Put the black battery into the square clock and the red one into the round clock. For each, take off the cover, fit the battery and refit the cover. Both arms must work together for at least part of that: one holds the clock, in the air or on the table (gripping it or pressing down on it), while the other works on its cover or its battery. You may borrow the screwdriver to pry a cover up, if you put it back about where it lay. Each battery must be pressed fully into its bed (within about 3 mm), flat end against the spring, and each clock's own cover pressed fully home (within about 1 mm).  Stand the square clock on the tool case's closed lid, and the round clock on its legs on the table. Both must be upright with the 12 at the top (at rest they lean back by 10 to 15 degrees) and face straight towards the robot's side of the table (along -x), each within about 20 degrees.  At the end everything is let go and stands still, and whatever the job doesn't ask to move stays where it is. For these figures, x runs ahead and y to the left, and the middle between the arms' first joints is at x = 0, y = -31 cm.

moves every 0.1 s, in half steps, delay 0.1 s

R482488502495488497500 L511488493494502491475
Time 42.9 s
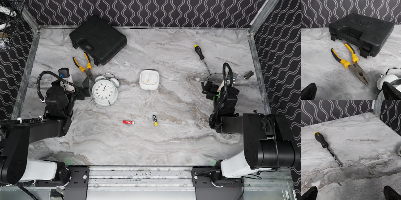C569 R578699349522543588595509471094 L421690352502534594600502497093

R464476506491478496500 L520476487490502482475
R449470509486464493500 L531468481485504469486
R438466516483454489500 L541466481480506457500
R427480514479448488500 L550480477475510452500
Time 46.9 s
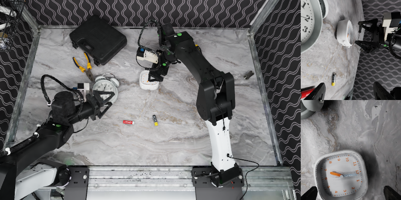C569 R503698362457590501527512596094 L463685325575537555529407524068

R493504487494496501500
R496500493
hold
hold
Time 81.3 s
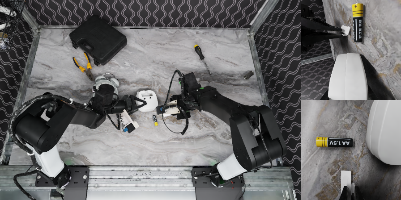C569 R521710318454588504477484596011 L494704326589540521460592495039

R499472496 L499502504
R500484498 L499502504
R498486500 L497502505
R498486502 L497502505
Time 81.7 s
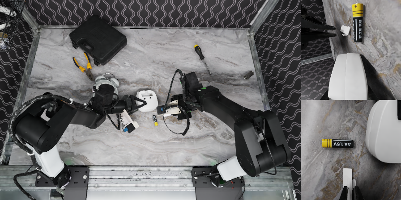C569 R521707317453588504477483596011 L494704326589540521460592495039

R498486502 L499502504
R498490502 L499502504
R498494502 L499502504
L499502504
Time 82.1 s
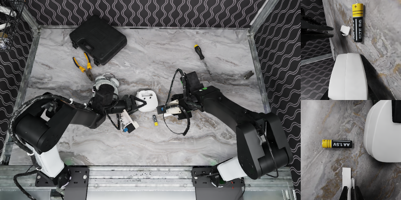C569 R521706318453588506478482596011 L494704326589540521460592495039

L499502504
L497502505
L499502504
L499502504
R497488495498510502515 L499502504
R494476491497520503515 L499502504
R493474485493534504509 L497502505
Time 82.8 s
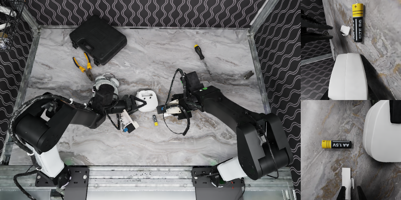C569 R521705318452588507480481596021 L494704326589540521460592495039

R493484477488544503500 L499502504
R498500472484552502500 L499502504
R501506475482556500500 L497502505
R502504481485560499500 L497502505
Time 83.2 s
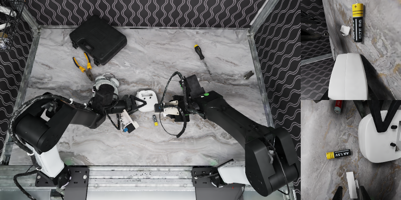C569 R518700314451586511498486599025 L494704326589540521460592495039

R499504486487560499500 L499502504
R498506484488562501500 L499502504
R499508488488562501500 L499502504
R499508488490564500500 L497504505
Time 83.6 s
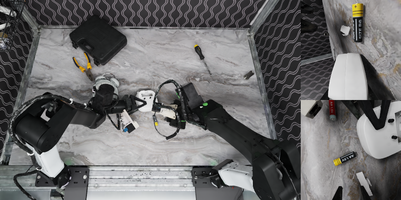C569 R516699309453587517523493597025 L494704326589540521460592495039

R500508490490564500500 L499502504
R500508490490564500500 L499502504
R500510492492566500500 L497502505
R501512494492566502500 L497502505
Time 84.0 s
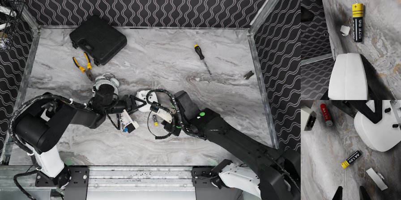C569 R514698304458588522547500588025 L494704326589540521460592495039

R501512494492566502500 L499502504
R502514498494566501500 L499502504
R500514500494566501500 L499502504
R502516502494566501500 L497502505
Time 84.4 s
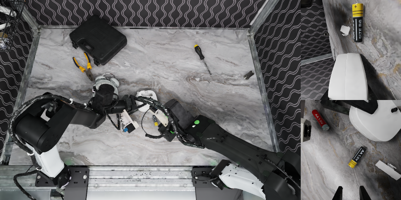C569 R512699300463589527568506573025 L494704326589540521460592495039

R505518503494568501500 L497502505
R505522505494566501500 L499502504
R506526507494566499500 L499502504
R509522512498550498500 L499502504
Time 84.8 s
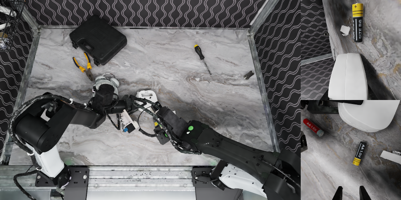C569 R510700297469590530585512551025 L494704326589540521460592495039

R508518519502540498500 L497502505
R505516521505532497500 L499502504
R500518520505528497500 L499502504
R497518521505526497500 L499504504
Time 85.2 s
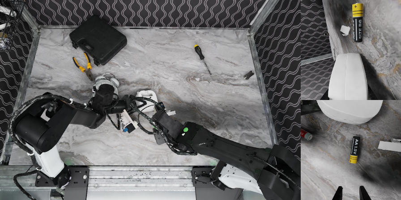C569 R510704297475592531593513535025 L494704326589540521460592495039

R495510526508522500500 L497502505
R495504526510516500500 L499502504
R497500525512510499500 L499502504
R499500523512508497500 L499502504
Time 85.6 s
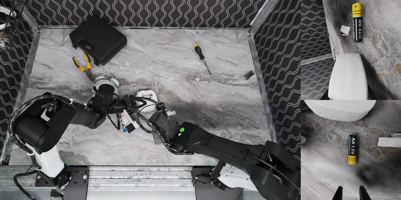C569 R510706297478592531595514528025 L494704326589540521460592495039

R499500521512506497500 L497502505
R500500520510506498500 L499502504
R500500518510504498500 L497502505
R501498514506504499500 L499502504
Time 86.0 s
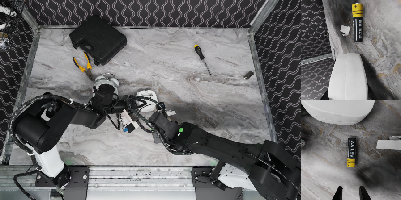C569 R510706298479592534596513526025 L494704326589540521460592495039

R500498508 L499502504
L497502505
L499502504
L499502504
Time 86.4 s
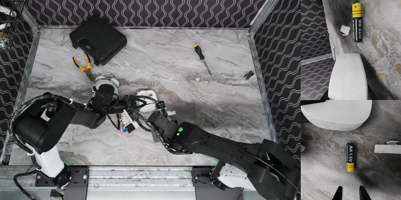C569 R510705300480591537596511525025 L494704326589540521460592495039

L499502504
L499502504
L499502504
R495514507500502500500 L499502504
R491522514500504500500 L499502504
R491520514 L497502505
R489516517500506502500 L497502505
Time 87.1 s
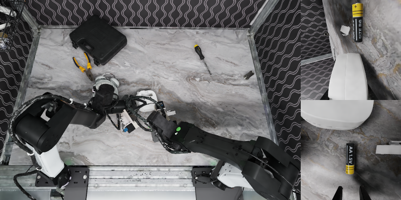C569 R509708300481592536596510524025 L494704326589540521460592495039

R490510519503504503500 L499502504
R490512519503504503500 L499502504
R495514515 L497502505
R497514515 L499502504
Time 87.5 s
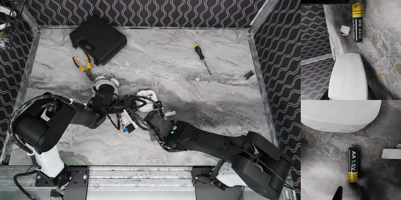C569 R507711301481591536597511524025 L494704326589540521460592495039

R499512515 L499502504
R501514512 L497502505
R501516512 L499502504
R502512508 L499502504
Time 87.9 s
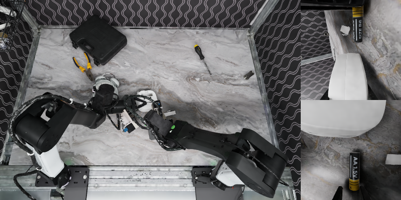C569 R506713303481591536597512523025 L494704326589540521460592495039

R505508505 L499504504
R505504503 L497502505
R507506503 L499502504
R509506502 L499502504
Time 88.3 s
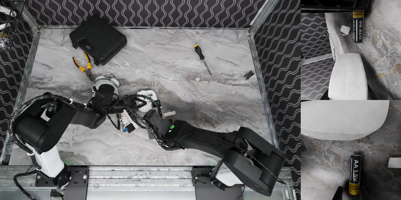C569 R506713303480591537597512523025 L494704326589540521460592495039

R509506502 L497502505
R508506500 L499502504
R508506498 L499502504
R507506496 L499502504
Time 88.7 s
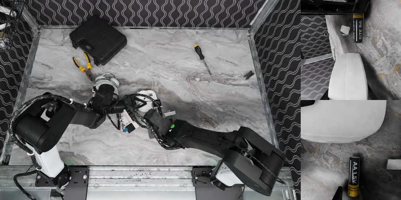C569 R506713304480591537597512522025 L494704326589540521460592495039

R507506496 L499502504
R505504497 L499502504
R505504497 L497502505
R505504495 L499502504
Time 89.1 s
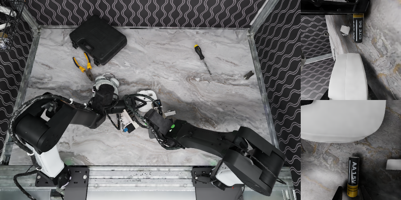C569 R506713304480591537597512522025 L494704326589540521460592495039

R505504497 L499502504
R505504495 L499502504
R503504495 L497502505
R505504495 L497502505
R505504495 L499502504
R505504497 L499502504
R503504497 L499502504
R505504497498500498475 L499502504
R505504497498500498475 L499502504
R501502496498500498488 L499502504
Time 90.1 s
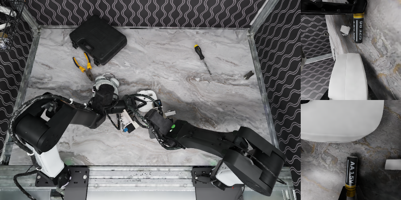C569 R507713304480590538597512522013 L494704326589540521460592495039

R501502496498500498488 L497502505
R501502496498500498488 L499502504
R501502496 L499502504
R501502496 L499502504
R501502496 L499502504
L497502505
L499502504
L499502504
L499502504
L499502504
L499502504
L499502504
L499502504
L499502504
L499502504
R500486500 L497502505
R500470500 L497502505
R498454502 L499502504
R495440507 L499502504
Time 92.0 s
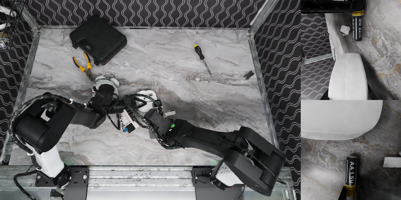C569 R508713303483592535597510522013 L494704326589540521460592495039

R487432517504508509490 L499502504
R479426527503514514490 L499502504
R479430533502524518490 L497502505
R481434533498530519490 L499502504
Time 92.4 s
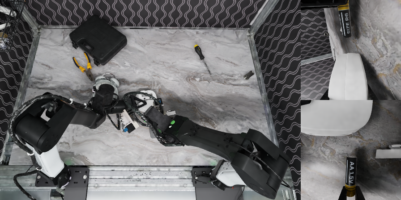C569 R509708303486594531598508518013 L494704326589540521460592495039

R483436533496534519490 L499502504
R481436535494538520490 L499502504
R480436539490542521490 L499502504
R482440541488546521490 L497502505
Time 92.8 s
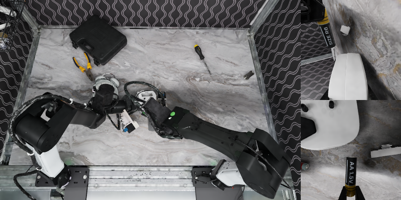C569 R508701306486595528599514501013 L494704326589540521460592495039

R483446543486548520490 L499502504
R485448542484548520490 L499502504
R481448545484548520490 L499502504
R482450547484550520490 L499502504
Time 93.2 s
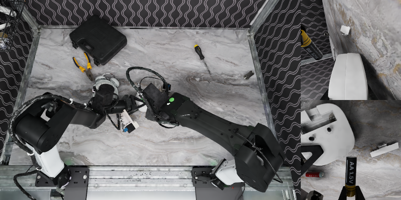C569 R506694311486597521595519476013 L494704326589540521460592495039

R480452548484550518490 L499502504
R480456548482550518490 L499502504
R482460547482550518490 L499502504
R481462545484550518490 L499502504
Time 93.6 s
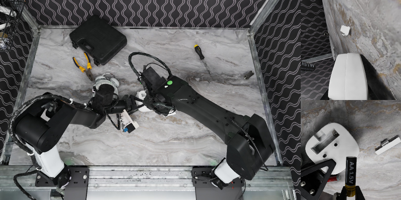C569 R504689318484598514585521451013 L494704326589540521460592495039

R481466543484550518490 L497502505
R479470544484550518490 L497502505
R477474544484550518490 L499502504
R477478544484550518490 L499502504
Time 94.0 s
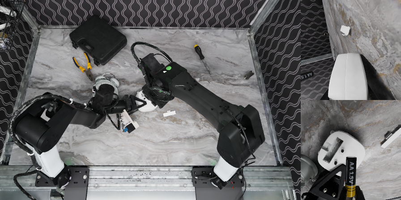C569 R502686324481598506568518429013 L494704326589540521460592495039

R477482542484550518490 L499502504
R476486540484550518490 L499502504
R474492539484550518490 L499502504
R473498535484550518490 L497502505
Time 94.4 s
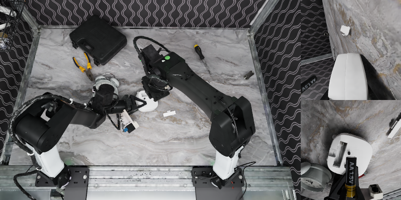C569 R499686329476597500547512413013 L494704326589540521460592495039

R472502531487542517490 L499502504
R474502528493534514490 L499502504
R474500528499526513490 L499502504
R472496533503520512490 L499502504
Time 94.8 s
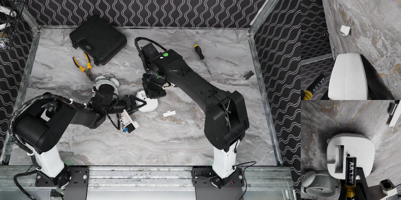C569 R497690330473596494529502404013 L494704326589540521460592495039

R474494532507514511490 L499502504
R476496532510508510490 L499502504
R478498530512506510490 L499502504
R479498527512504508490 L497502505
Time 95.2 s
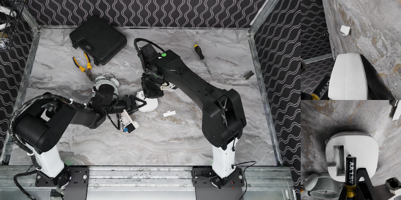C569 R496691331471595493522500402013 L494704326589540521460592495039

R483498524512502506490 L499502504
R488498521510500506490 L499502504
R490496521509500504490 L499502504
R490494519509500504490 L497502505
